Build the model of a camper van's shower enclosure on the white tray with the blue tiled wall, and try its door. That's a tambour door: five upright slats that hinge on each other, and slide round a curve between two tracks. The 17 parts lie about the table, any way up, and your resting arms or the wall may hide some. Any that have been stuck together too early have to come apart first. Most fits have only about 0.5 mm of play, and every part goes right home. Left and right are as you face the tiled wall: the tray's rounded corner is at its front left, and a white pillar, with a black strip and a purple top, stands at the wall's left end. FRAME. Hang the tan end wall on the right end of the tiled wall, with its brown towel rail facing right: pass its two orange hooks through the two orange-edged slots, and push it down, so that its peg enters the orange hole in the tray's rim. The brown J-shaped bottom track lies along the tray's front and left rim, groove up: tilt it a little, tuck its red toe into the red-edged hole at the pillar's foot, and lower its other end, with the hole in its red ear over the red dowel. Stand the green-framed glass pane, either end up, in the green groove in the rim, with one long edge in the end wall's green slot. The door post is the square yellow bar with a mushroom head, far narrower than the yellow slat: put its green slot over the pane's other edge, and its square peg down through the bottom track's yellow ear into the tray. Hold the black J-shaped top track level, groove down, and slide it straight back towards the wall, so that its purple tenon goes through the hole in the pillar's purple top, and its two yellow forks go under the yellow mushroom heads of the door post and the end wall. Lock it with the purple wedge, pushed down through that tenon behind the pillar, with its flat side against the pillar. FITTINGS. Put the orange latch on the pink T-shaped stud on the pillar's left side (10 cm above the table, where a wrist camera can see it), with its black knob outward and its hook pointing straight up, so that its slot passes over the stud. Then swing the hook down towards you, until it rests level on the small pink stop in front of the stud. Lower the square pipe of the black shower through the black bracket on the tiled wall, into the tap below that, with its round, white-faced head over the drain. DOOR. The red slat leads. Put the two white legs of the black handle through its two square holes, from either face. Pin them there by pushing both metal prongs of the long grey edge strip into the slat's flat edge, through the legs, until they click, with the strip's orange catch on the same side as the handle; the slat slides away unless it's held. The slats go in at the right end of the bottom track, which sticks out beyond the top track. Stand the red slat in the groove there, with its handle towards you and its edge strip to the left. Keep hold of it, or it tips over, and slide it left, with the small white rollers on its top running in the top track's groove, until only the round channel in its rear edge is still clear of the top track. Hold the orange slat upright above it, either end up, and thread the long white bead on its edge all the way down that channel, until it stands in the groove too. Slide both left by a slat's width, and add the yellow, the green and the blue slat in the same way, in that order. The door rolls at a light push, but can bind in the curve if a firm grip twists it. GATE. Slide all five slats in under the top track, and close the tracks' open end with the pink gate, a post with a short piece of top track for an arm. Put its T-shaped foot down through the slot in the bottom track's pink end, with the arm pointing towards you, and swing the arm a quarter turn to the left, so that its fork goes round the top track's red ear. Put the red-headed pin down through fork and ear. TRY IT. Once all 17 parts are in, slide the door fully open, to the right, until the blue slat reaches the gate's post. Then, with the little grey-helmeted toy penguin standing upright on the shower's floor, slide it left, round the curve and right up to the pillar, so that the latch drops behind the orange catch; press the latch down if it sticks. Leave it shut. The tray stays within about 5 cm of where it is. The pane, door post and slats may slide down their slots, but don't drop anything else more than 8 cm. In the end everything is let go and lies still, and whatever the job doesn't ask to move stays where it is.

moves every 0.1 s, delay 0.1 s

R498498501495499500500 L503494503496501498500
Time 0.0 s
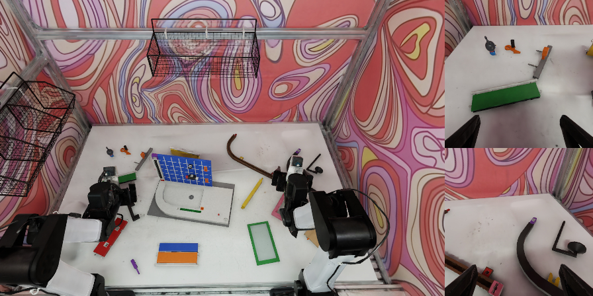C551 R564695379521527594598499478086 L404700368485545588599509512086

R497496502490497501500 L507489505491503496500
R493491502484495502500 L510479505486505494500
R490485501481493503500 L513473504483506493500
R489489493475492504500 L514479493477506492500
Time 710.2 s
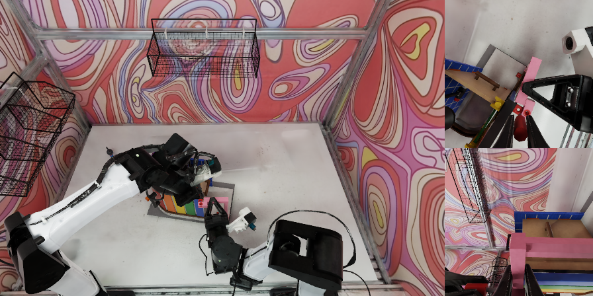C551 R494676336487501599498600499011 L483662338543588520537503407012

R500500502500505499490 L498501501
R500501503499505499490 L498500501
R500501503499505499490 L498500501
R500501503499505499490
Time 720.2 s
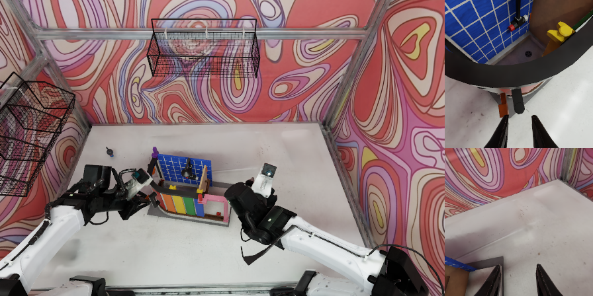C551 R529667350523543587594515468035 L437684344551574544563503422023

R511504493475486489500
R511505491474485491500
R511506489473485493500
R512507488472485495500
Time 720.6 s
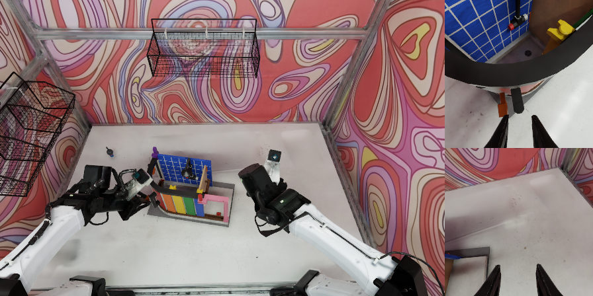C551 R536665352520560577596502474035 L437684344551574543563502422023

R511506486472484497500
R511506483472483500500
R510504481473483503500
R509503479474483506500
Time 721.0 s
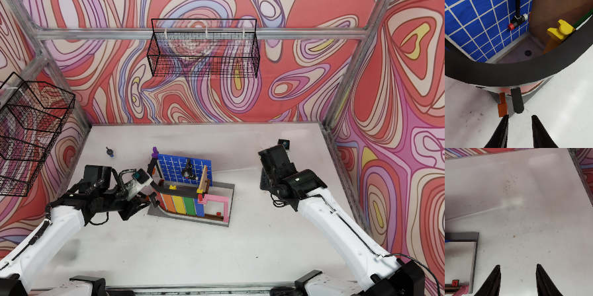C551 R544664353513577562598498481035 L437684344551574543563502422023

R507502478476484509500
R503502478478485510500
R499501478481486510500
R492502480486488507500
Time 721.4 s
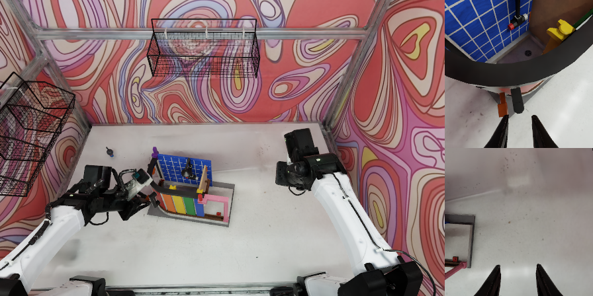C551 R552663352500589546599505489035 L437684344551574543563502422023

R491501481489490506500
R492500483491491506500
R497498486492493507500
R498497488492494507500
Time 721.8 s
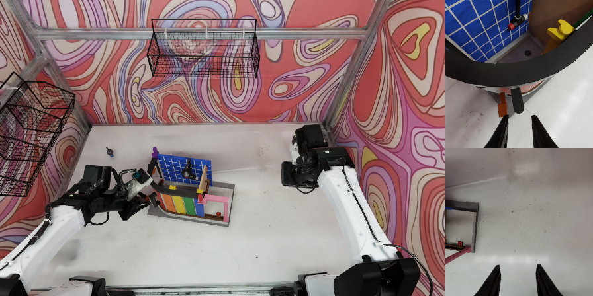C551 R553662350493592540599510493035 L437684344551574543563502422023

R496497487492494507500
R494497488492493506500
R491499488494494504500
R489500489495494503500
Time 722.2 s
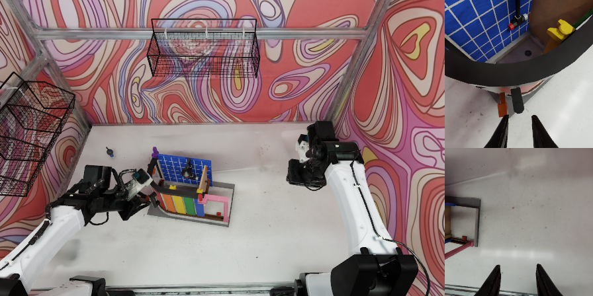C551 R555661350487593535599516494035 L437684344551574543563502422023

R489500489496495502500
R490500490497496501500
R491499491497497501500
R492499493498498500500
